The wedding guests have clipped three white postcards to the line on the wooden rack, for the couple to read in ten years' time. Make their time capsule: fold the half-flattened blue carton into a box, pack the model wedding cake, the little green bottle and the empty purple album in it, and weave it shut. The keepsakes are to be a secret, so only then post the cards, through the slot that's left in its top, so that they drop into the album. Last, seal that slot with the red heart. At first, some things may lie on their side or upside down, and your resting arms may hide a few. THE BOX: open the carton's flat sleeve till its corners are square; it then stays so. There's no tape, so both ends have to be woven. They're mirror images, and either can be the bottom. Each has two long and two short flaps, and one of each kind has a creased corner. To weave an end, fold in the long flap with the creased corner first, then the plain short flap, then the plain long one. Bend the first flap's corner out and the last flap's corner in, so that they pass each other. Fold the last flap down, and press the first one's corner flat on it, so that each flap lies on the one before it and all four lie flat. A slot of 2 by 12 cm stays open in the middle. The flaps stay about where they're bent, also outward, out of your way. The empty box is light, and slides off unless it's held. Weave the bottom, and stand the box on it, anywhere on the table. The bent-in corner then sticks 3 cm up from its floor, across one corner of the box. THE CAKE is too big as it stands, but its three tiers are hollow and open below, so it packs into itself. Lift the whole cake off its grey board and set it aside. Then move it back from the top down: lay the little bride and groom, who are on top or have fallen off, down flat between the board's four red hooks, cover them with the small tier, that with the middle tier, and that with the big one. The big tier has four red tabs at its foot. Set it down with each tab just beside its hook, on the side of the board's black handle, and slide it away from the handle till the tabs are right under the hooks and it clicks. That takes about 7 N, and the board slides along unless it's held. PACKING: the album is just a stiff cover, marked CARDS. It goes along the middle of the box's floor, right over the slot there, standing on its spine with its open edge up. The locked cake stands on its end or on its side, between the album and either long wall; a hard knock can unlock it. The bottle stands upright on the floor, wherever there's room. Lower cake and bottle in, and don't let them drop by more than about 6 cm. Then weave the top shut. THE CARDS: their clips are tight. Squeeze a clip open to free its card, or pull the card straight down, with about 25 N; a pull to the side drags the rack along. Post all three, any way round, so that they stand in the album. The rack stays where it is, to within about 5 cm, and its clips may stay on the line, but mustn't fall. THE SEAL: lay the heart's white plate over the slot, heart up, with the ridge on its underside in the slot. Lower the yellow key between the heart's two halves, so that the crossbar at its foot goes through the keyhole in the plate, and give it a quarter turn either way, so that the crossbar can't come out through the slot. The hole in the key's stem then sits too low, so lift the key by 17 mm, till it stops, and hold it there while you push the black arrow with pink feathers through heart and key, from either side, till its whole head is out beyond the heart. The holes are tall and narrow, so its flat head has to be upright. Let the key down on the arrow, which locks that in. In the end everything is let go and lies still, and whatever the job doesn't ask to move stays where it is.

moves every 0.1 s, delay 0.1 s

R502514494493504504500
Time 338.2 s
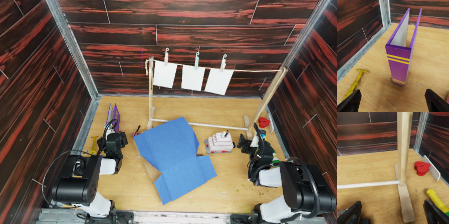C552 R606698370516526595598505482092 L425705374459541582591507542091

R504529488487508507500
R504526489488508507500
R500514491487510510500
R496502494487513513500
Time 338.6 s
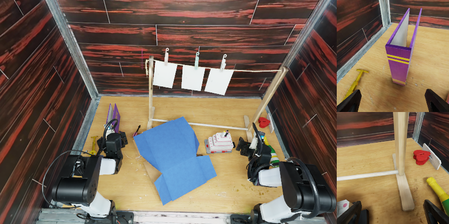C552 R606706367519539590597508476092 L425705374459541582591507542091

R493493496486516516500
R494494496484518518500
R496504490480519519500
R497511485478519518500
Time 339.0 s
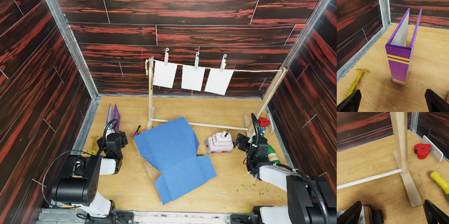C552 R603700370522550584591521464092 L425705374459541582591507542091

R496510484479518518500
R496505485481517517500
R496501486482517517500
R495500487482517517500
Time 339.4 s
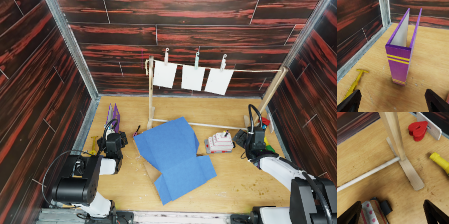C552 R601699369522567571580529447092 L425705374459541582591507542091

R493503487481516517500
R491506487480515517500
R489507486480515518500
R488506487480515518500
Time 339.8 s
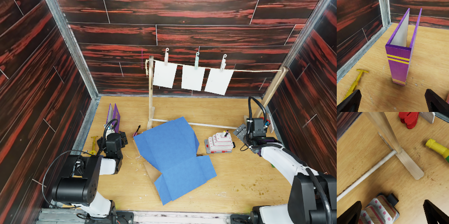C552 R599697369520579558566533432092 L425705374459541582591507542091

R488505487481515518500
R487505488480515518500
R487506487480515517500
R486505488480515517500
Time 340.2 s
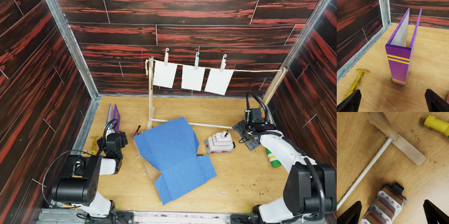C552 R595697369511589543550533420092 L425705374459541582591507542091

R486506487480515517500
R486505487479516517500
R486505487479516517500
R486505487479516517500
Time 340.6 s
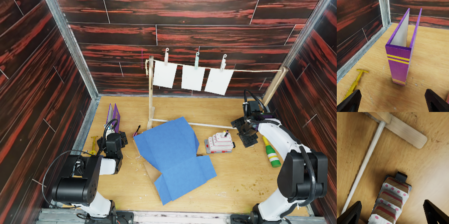C552 R591698370500596529534527410092 L425705374459541582591507542091

R486504487479515517500
R486503487479515518500
R485503487478515518500
R484502487478515518500
